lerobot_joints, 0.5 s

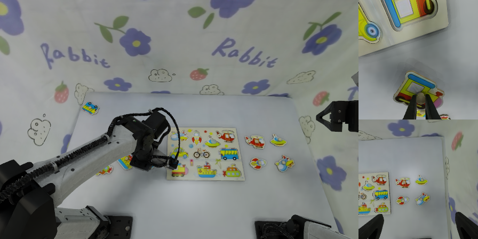R joints -13 77 98 -83 -6 -10, 277 -356 303, 47 -1 -88, -2 -100 0, 94. L joints -33 92 59 -59 0 73, 217 171 54, -4 3 -100, -96 27 5, 12. Camera 56 50 678, 48 1 -88, 3 -100 0
{"right_j1.pos": -13.4, "right_j2.pos": 76.9, "right_j3.pos": 97.7, "right_j4.pos": -83.1, "right_j5.pos": -6.0, "right_j6.pos": -10.4, "right_grip.pos": 100, "left_j1.pos": -33.0, "left_j2.pos": 92.3, "left_j3.pos": 59.0, "left_j4.pos": -59.4, "left_j5.pos": -0.4, "left_j6.pos": 72.9, "left_grip.pos": 12}

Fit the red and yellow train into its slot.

{"right_j1.pos": -13.4, "right_j2.pos": 76.9, "right_j3.pos": 97.7, "right_j4.pos": -83.1, "right_j5.pos": -6.0, "right_j6.pos": -10.4, "right_grip.pos": 100, "left_j1.pos": -37.2, "left_j2.pos": 91.4, "left_j3.pos": 63.5, "left_j4.pos": -63.2, "left_j5.pos": 0.5, "left_j6.pos": 41.4, "left_grip.pos": 0}
